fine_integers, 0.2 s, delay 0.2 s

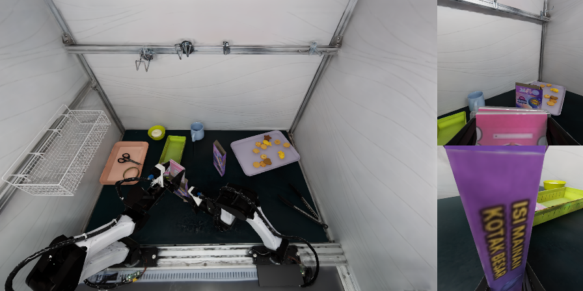R 265 96 47, 55 83 -12, 83 -55 -1, 26. L 291 124 267, 80 -58 16, -58 -81 -3, 72. Camera -125 -41 927, 63 -2 -78, -2 -100 1
26546,9627,4690,-17370,-9295,-15352,2630,29088,12408,26686,16939,-5776,20143,7164

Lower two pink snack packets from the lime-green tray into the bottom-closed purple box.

26562,9654,4698,-17369,-9290,-15358,2081,28247,13325,27576,16010,-5050,20890,6728
